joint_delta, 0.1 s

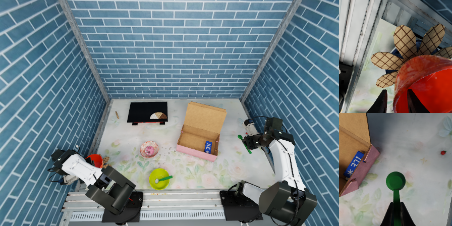R joints -23 64 57 -60 -18 -34, 248 -357 181, 45 12 -88, 25 -97 -1, 11. L joints 63 66 49 -68 8 -56, 109 459 118, 17 1 -99, 87 46 15, 30. Camera -135 77 889, 64 -2 -77, -1 -100 1

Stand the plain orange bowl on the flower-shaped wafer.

R500500500500500500489 L504490528465498509501
